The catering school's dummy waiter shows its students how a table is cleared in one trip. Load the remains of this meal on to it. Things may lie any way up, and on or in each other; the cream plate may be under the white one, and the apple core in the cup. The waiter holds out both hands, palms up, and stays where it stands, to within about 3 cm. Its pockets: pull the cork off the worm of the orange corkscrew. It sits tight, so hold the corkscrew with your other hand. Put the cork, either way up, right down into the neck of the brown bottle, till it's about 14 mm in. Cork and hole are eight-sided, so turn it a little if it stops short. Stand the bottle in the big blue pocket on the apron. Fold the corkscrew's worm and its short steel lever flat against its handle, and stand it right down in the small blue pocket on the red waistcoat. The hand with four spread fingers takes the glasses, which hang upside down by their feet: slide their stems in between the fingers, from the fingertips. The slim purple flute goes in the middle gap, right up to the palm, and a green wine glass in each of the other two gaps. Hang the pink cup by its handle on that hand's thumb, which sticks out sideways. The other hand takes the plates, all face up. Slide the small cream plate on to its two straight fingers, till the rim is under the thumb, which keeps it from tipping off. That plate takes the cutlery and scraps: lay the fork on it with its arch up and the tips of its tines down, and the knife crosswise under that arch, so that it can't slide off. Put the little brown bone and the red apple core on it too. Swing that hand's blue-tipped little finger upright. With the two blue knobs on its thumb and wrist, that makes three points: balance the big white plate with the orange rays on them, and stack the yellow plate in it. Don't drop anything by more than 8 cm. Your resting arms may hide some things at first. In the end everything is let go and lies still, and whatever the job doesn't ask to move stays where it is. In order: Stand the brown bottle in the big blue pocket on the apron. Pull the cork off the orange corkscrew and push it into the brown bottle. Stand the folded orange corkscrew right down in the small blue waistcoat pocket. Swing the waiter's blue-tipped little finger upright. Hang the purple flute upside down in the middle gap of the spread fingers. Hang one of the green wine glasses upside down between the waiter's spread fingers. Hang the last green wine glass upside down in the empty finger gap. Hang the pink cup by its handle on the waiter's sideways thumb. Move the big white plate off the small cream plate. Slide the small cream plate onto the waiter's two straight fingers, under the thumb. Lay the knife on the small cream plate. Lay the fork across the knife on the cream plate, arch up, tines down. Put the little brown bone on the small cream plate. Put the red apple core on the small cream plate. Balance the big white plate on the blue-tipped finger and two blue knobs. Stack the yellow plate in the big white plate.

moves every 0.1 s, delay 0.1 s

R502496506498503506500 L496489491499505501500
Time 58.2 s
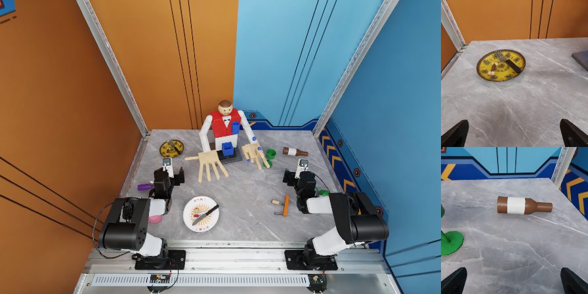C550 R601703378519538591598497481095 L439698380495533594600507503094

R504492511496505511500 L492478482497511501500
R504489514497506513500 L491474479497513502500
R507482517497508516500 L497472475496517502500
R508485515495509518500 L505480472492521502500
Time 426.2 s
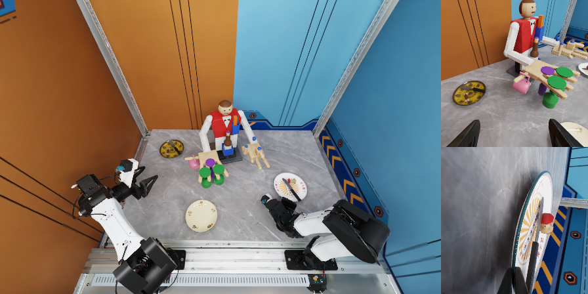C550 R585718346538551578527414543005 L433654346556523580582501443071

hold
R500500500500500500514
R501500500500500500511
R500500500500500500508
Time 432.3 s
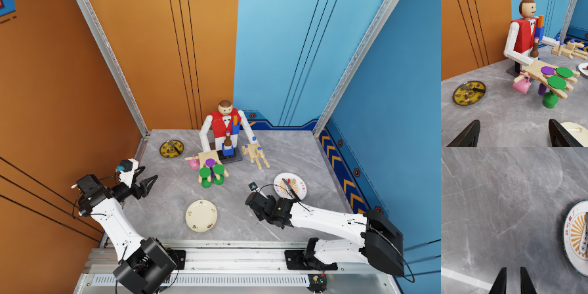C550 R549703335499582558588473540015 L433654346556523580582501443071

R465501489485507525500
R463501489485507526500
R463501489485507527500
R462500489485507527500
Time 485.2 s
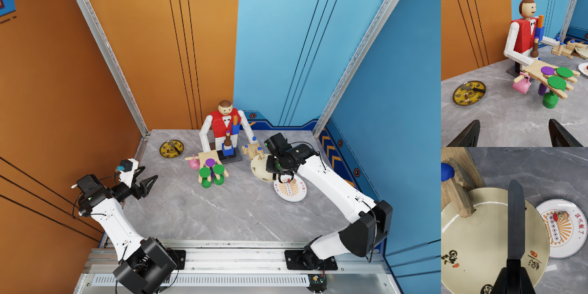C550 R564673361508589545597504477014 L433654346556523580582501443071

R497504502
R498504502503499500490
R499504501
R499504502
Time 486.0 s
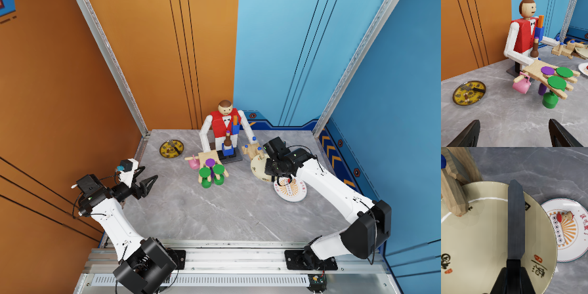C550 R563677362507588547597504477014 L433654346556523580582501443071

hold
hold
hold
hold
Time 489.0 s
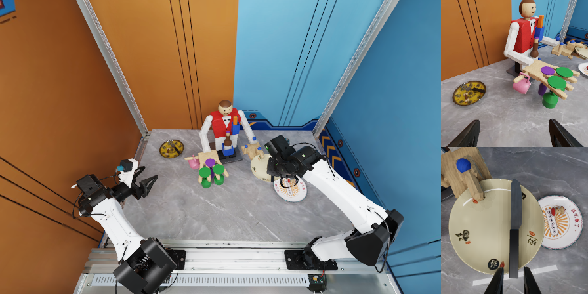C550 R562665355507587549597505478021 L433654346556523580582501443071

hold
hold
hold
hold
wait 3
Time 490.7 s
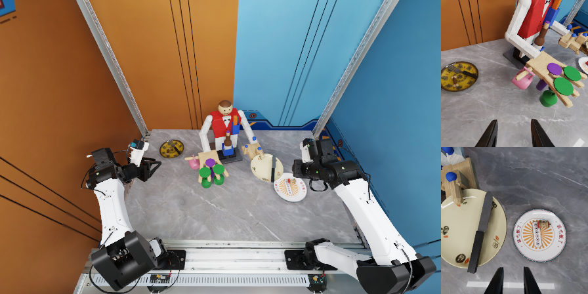C550 R582661353490580559599514497021 L437656361554548569583482448035

R504486498521471509500 L490514545479477503500
R502484497524472508500 L490516545480476503500
R501484495525472507500 L491517545482475505500
R500484494527473506500 L490519544484474506500
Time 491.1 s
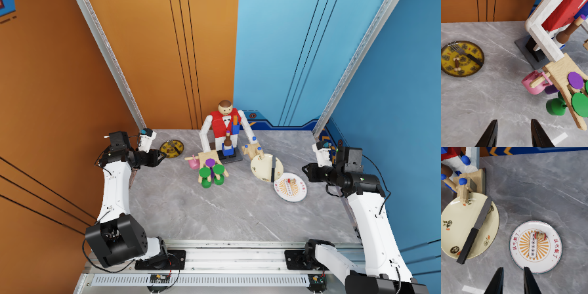C550 R590659352475569568597520514021 L438661373543565563590473467035

R501484493528474505500 L491521544486473507500
R500485491528474504500 L491522544487472507500
R493486493523478503500 L489514533493478507500
R493486491523478502500 L489514532495478507500
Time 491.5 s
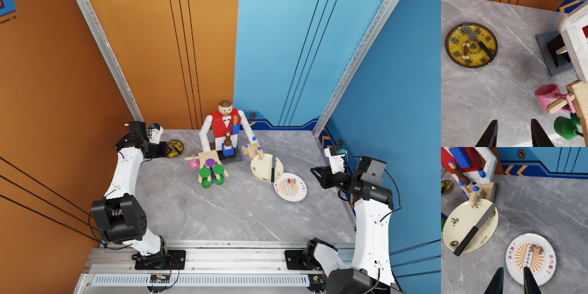C550 R597657350464553576593519531021 L440669384527578556596474490035

R496488489524479502500 L491516533495477508500
R498491489521483502500 L493512532497481508500
R497495488521485502500 L496518534498481509500
R496495486522485501500 L494521533498479510500
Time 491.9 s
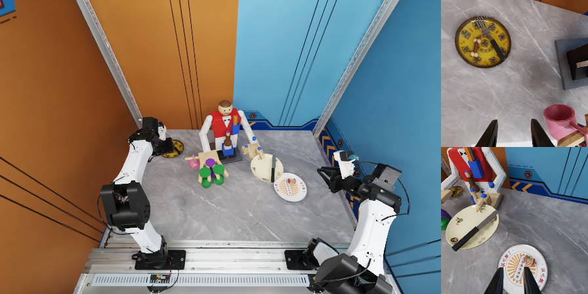C550 R601654349456540580589511544021 L441676392514584553597479508035

R496494487520486502500 L493516532500480509500
R494494491515489502500 L495520534501480510500
R488495493511490503500 L494523533502478510500
R487494494508492503500 L495520532503480510500
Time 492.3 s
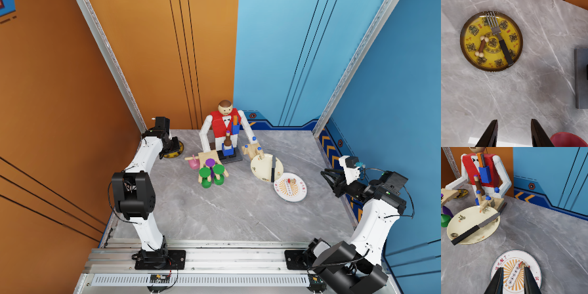C550 R604654347451531581586502551021 L442684399500587549596486524035

R488495494506494504500 L496524531504480510500
R489496495504495505500 L495525529505479511500
R490496496504496505500 L495523529507480511500
R490497496504496505500 L494514523507484509500
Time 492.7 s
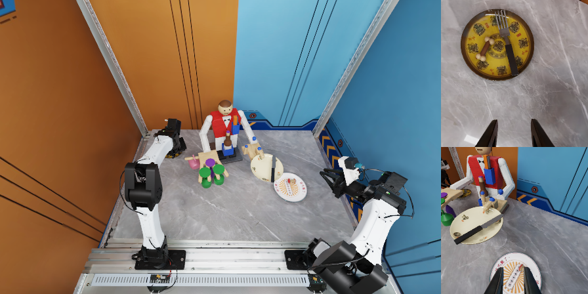C550 R603654346449529581585500553021 L444694405486587546592494539035

R491496496504496505500 L493510520507486508500
R491496496504496505500 L492507518508487508500
R491496496504496505500 L494509518507488508500
R491497496504496505500 L496512515506490507500
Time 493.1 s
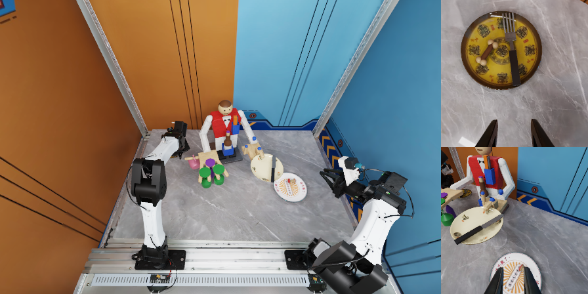C550 R602654346449529581585500553021 L444700409477585547587497548035

R491497496504496505500 L496510513505491506500
R491497496504496505500 L495507512506492506500
R491497496504496505500 L495506511505493506500
R491497496504496505500 L496507510505493506500
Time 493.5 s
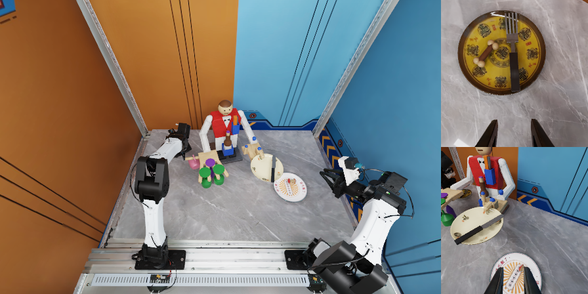C550 R602654346449529581584500554021 L444704411472584547585498553035

R492497497503497504500 L497509509504494506500
R494497497503498503500 L497508508503494506500
R496497498 L497506507503495506500
R498498499 L496503506502496505500
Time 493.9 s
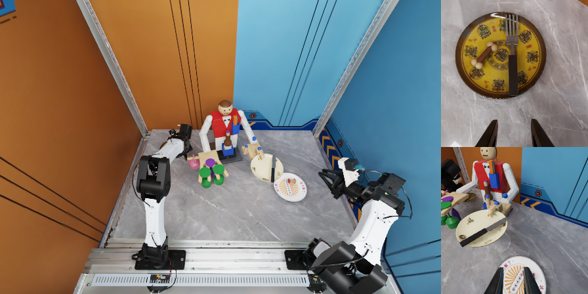C550 R601653346446525580583502556021 L444706412469582548583499556035

R499498500 L496500506503497505500
L496499506503497505500
L496499506503497505500
L496500505502497504500
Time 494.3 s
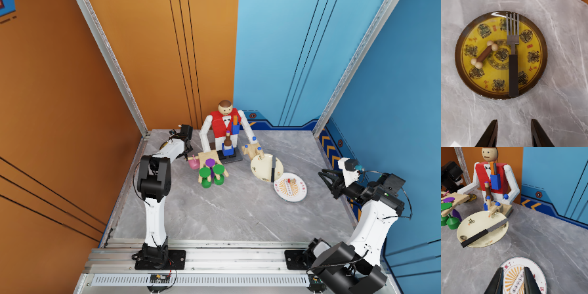C550 R600653346445525580583501556021 L444706413468582548582499557035

L496500505502497504500
L496500505502497504500
L496500505502497504500
L496500505502498504500
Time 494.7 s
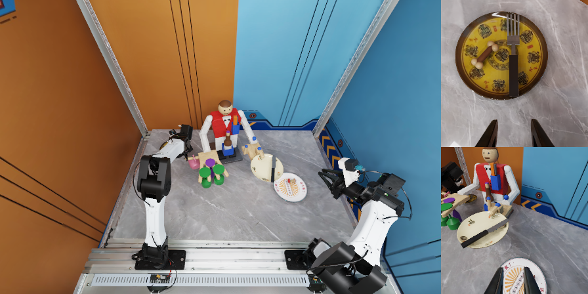C550 R600653346445524580583501556021 L444706413468582548582499557035

L496500505502498504500
L497500505502498504500
L498500505502498504500
L498500504502498503500
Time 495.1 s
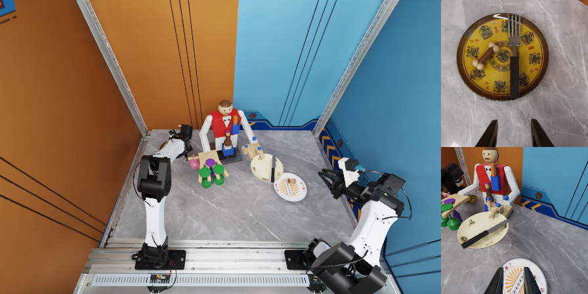C550 R600653346445524580583502556021 L444706413467581548582500558035

L498500504502498503500
L498499504502499503500
L498499504501499503500
L498500504501499503500
L498499504501499503500
L498500503501499503500
L498500503501499503500
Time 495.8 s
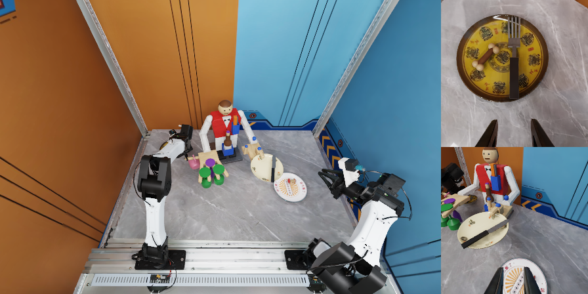C550 R600653346445524580583502556021 L444706413467581548582499558035

L498501503501499503500
L498501503501499503500
L498501503501499503500
L498501503501499503500
L495510507
L492518510501500502500
L493517510
L491515510
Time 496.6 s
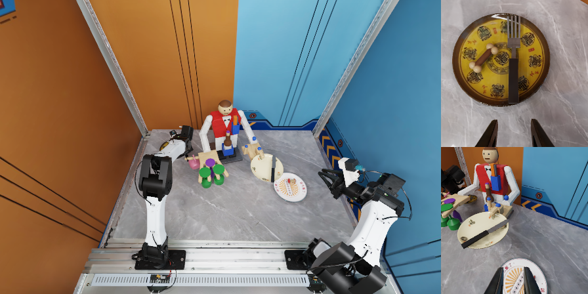C550 R600653346445524580583502556021 L444710415465581548581500558035

L490512510
L489511511
L491508508
L493506508
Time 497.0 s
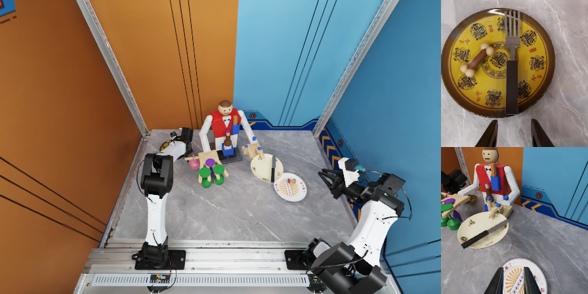C550 R600653346445524580583502556021 L442715417465580548581501558035

L494503508
L494504509
L492506508
L492508507
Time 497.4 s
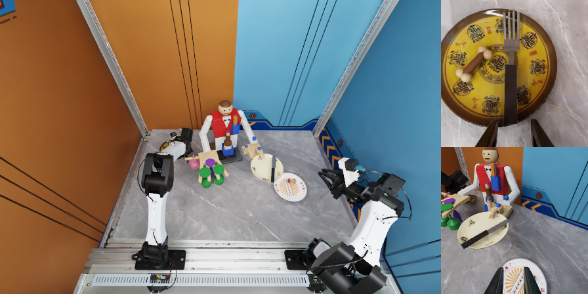C550 R600653346445524580583502556021 L442716418465580549581501558035

L493506506
L495504505
L496502504
L496502503
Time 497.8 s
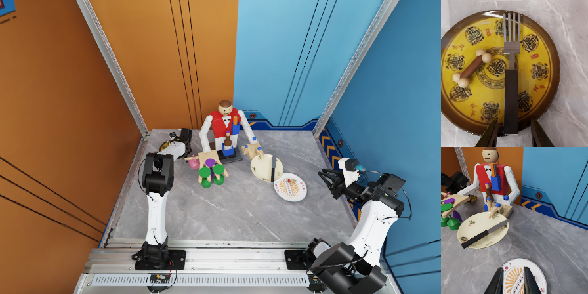C550 R600653346445524580583502556021 L441717420464580549581501558035

L496502502
L496503502
L496503502
L496503502
L496502502
L496502501
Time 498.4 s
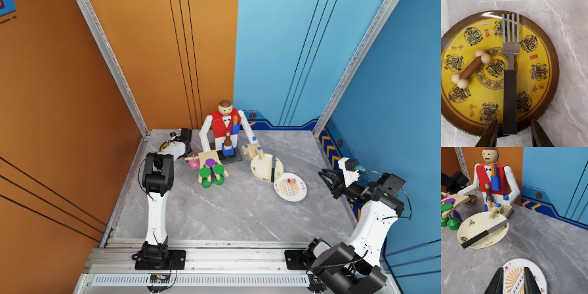C550 R600653346445524580583502556021 L441717420465580549581500558035

L496502501
L496502500
L496503500
L496503500
L496502500
L496503500
L496502500
L496503500
L496502500
L496503500
L496503500
L496503500
L496503500
L496502500
L497503500
L498503499
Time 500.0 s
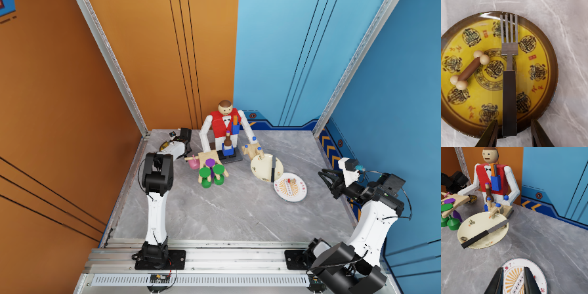C550 R600653346445524580583502556021 L440717421465579550582500558035

L498503499
L498503499500500500465
L499503499500500500465
L498503497499500500486
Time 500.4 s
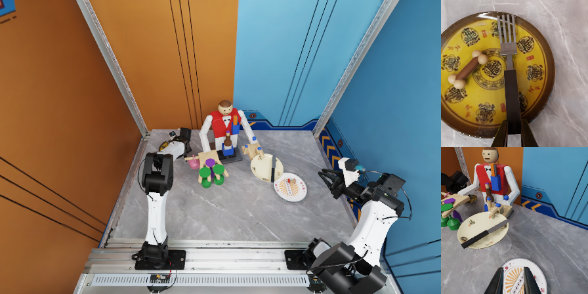C550 R600653346445524580583502556021 L440717421465579550582499558014

L499504497499500500487
L500504497499500500487
L500504497
L500504497
L500504497
L500504497
L500504497
L500503497
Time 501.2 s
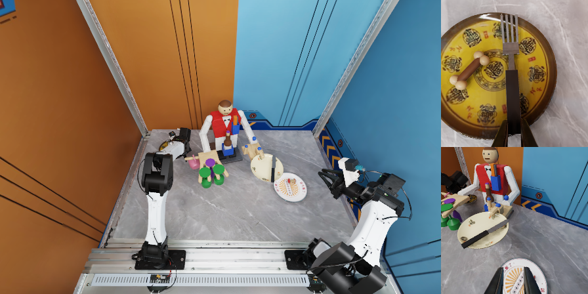C550 R600653346445524580583502556021 L440717421465579550582499558014

L500503497
L500503496
L500503497
L500503496
L500503496
L500503496
L500503496
L501503496
L500503496
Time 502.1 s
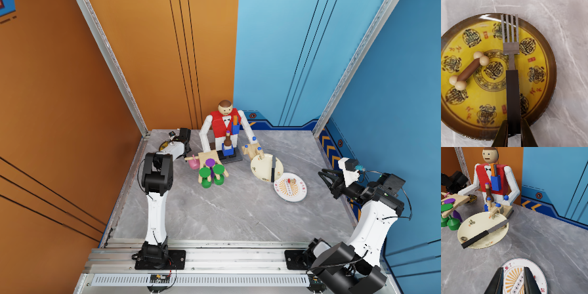C550 R600653346445524580583502556021 L440717421465579551582498558014

L501503496
L500503496
L500503496
L500503496
L500503496
L501503496
L500503496
L500503496
L501503496
L500503496
R486497505503495498500 L500493496
R472494510506490496500 L500484496
R466492513508489495500 L501477496
R468489516510490494500 L505463491499501495490
R473489519511491494500 L509451487501502491490
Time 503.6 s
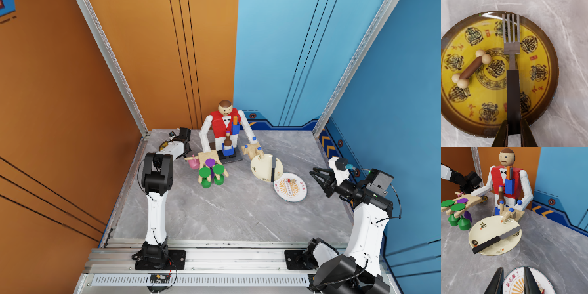C550 R590652347436521574575497566021 L439717420465580549582500558014

R477489520511492495500 L511444487503502489490
R478490520512492495513 L513436486506502485490
R477490520513492495513 L516436484507501483490
R477491520513493495507 L517442482506501482490
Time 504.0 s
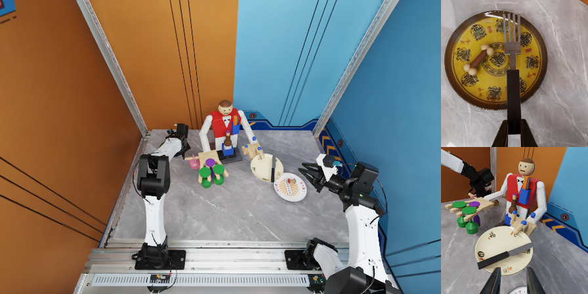C550 R580650351427517566565488575030 L442707416475584548583493556014

R475491519514492495500 L520444481506501481490
R474490519515492496500 L522445479506501479490
R476491518515493496500 L521448480505501480490
R474491518515493496500 L522446479505500479490
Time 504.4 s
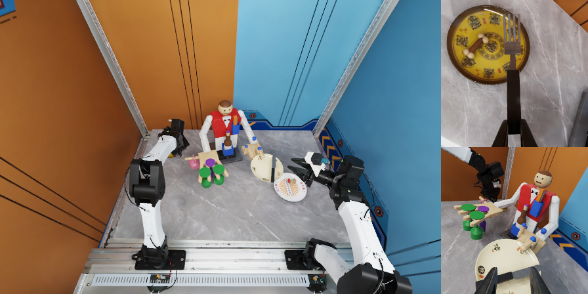C550 R570649354419513557554478581033 L447695410490586550581478555014

R473490518516492496500 L524445479505500479490
R474490517516492497500 L523447480505500480490
R473489518517492497500 L525445479505500479490
R470486517519492497500 L525444478506500478490
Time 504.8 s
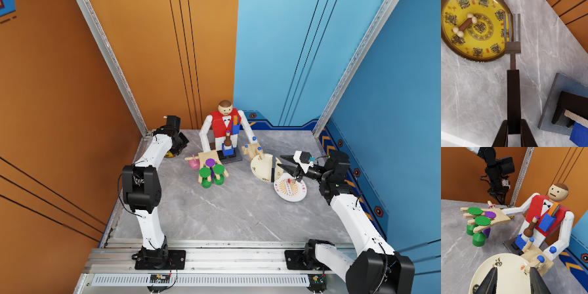C550 R560650358413510548543469585033 L453685404506586550576464555014

R471485516519493498500 L523447479505500480490
R470481517521492498500 L525445478505500479490
R469477518523492499500 L527446476505500478490
R471477517522493499500 L525450478504500480490
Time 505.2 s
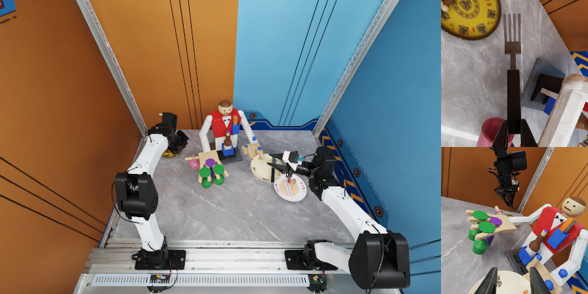C550 R550651361407507537531460586033 L459676398520584550567451555014

R468479516523492500500 L527448476504501479490
R465479517523491500500 L529449474504501477490
R468480516521492501500 L527454477504501480490
R466481516521492501500 L529454475503502479490
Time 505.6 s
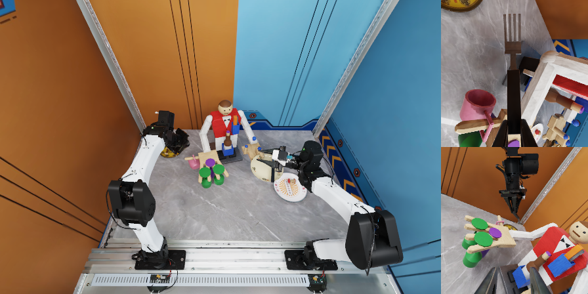C550 R539649364403504526520448583033 L465666392535579550557439556014

R464482515522491502500 L531454474503502478490
R466483514521492502500 L528459476502502479490
R464487514520491503500 L530460474502503479490
R462489513520491503500 L533458475503504478490
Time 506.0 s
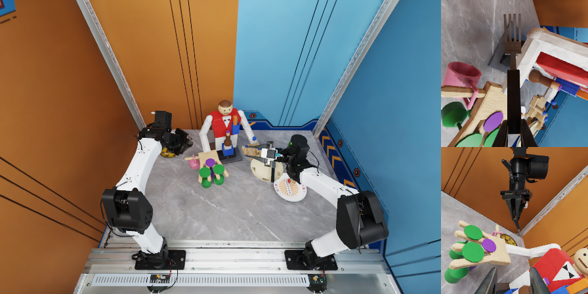C550 R528647368401501515511437576033 L470659386548573549545432558014

R463489513520491503500 L532460476503505479490
R475490509515495503500 L536457474504506477490
R488489506511499503500 L539454472504507474490
R496488505509501503500 L542454468503509472490
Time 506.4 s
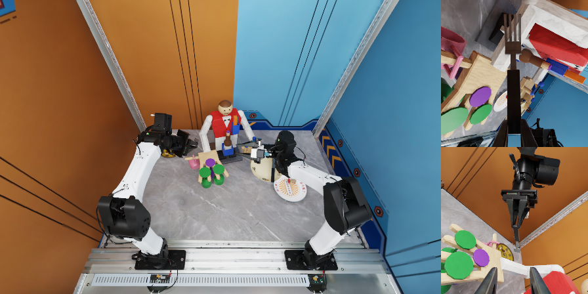C550 R518647370400498505505428569033 L478654380561565546533427560014

R497489505507501502500 L543453468503510471490
R497491506506501502500 L533458477504508477490
R497491506505501502500 L530460479504509479490
R497492506505502502500 L528461480504509480490
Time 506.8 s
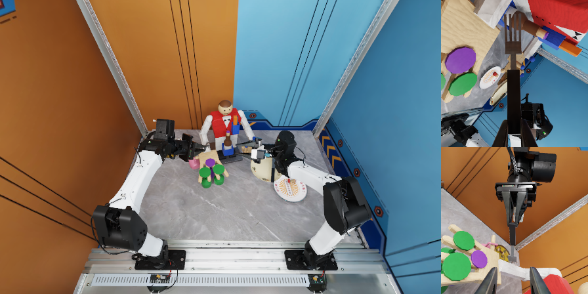C550 R518646370400498504505426567033 L487650373576552540520424562014

R497492506504502502500 L528463478504509481490
R497492507504502502500 L522465480505508485490
R497493507504502502500 L519464482507508486490
R497493507504502502500 L516465483507508488490
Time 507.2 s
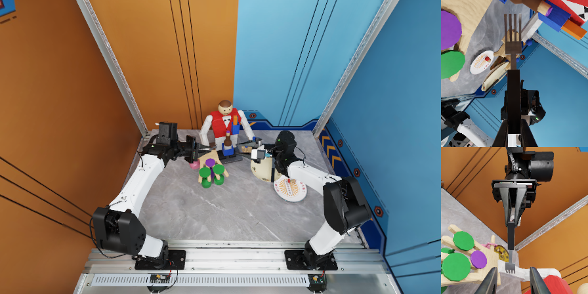C550 R518646370400497504505426567033 L493647369584542534512424564014

R497493507504502501500 L517468482506508488490
R497493507503502501500 L516468482506508489490
R497493507503502501500 L515469482506507490490
R497494507503502501500 L513469483507507490490
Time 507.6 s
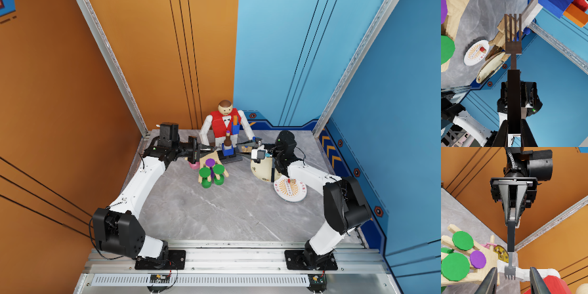C550 R518646370400497504505425566033 L496645367588536531509424564014

R497494506503502502500 L513469483507507491490
R497494506503502502500 L512470484507507491490
R497493507503502502500 L510472485507506493490
R497494507502502501500 L507474486507505494490
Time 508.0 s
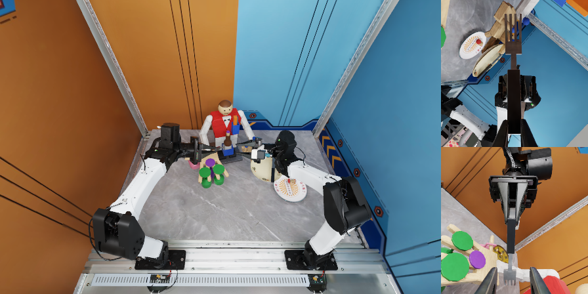C550 R518646370400497504505425566033 L498644366591532528507424564014

R497495507502502501500 L505474487507504495490
R497495507502502501500 L505474488507504496490
R497494506502502501500 L505475488507504496490
R497494507502502501500 L505475488507504496490
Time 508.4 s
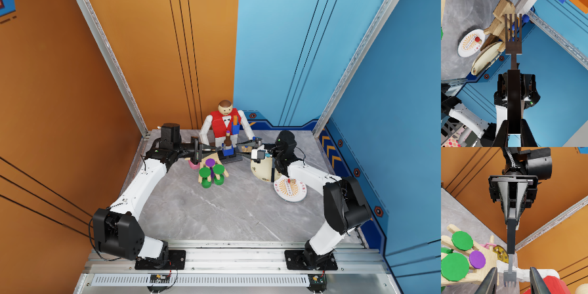C550 R518646370400497504505425566033 L498644366591531528506424565013

R497494507502502501500 L505475488507504496490
R497494506503502501500 L505475488507504496490
R497494506503502502500 L505475488507504496490
R497494506503502502500 L505475488507504496490
R497494506503502502500 L504477489507503497490
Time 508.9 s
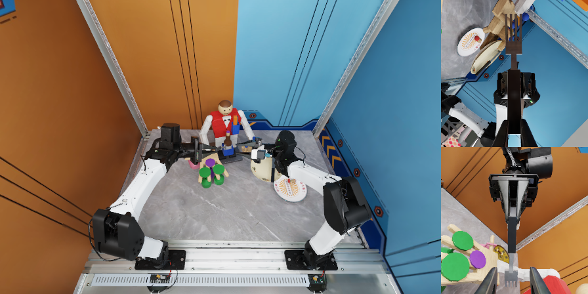C550 R518646370400497504505425566033 L499642365592530527506423564013

R497494506502502501500 L503483493506502498490
R497495507 L501490498503501499490
R497495507 L501495501
R497494507502502501500 L500496502
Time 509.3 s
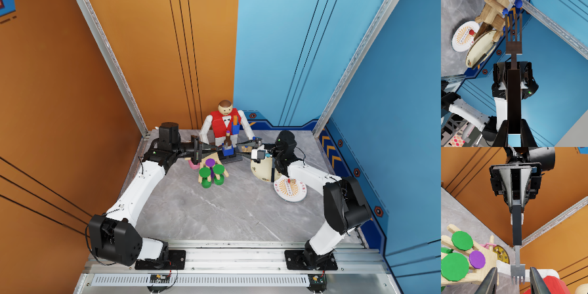C550 R518646370400497504505425566033 L499638362593526526506420560013

R497494506502502501500 L500496502
R497494506502502501500 L500496502
R497494506502502501500 L500497502
R497494506503502502500 L500496502
R497493507503502502500 L500497502
R497493506503502502500 L500497502
R497494506502502501500 L500497502
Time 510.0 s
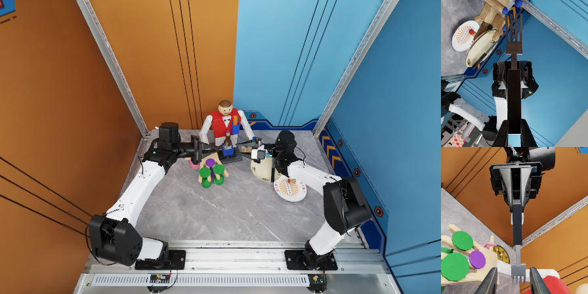C550 R518646370400497504505425566033 L500638362593526526506420560013

R497494507502502501500 L500497502
R497494506502502501500 L500497502
R497494506502502501500 L500498502
R497494507503502501500
R497494506503502502500 L500502501
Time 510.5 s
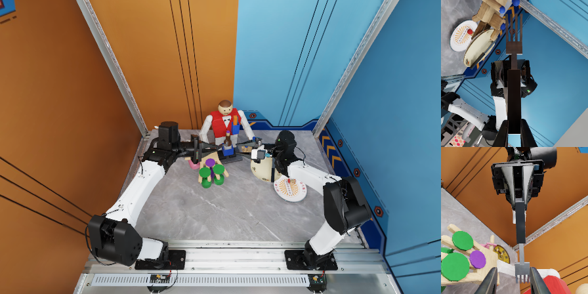C550 R518646370400497504505425566033 L500637362593525526505420559013

R497493506503502502500 L500502501
R497494506503502502500 L500502501
R497494507502502501500 L500502501
R497494507 L500502501
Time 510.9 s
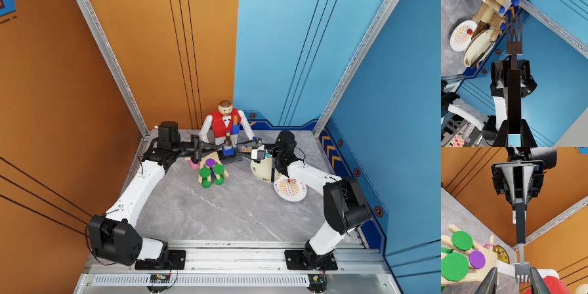C550 R518646370400497504505425565033 L500637362593525526505420559013

R497494507 L500502501
R497494506502502501500 L500502501
R497494506502502502500 L500502501
R497496506502502501500 L500502501
